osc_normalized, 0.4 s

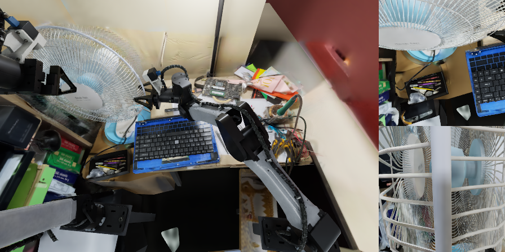R 431 240 117, 1 100 5, 99 0 -10, 68. L 271 354 311, 45 0 -89, 1 -100 1, 93. Camera 22 -11 588, 50 7 -86, 8 -100 -4

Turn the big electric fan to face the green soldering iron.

[0.079, -0.039, 0.005, 0.002, 0.019, 0.100, 0.40, 0.000, 0.000, 0.000, 0.000, 0.000, 0.000, -1.00]
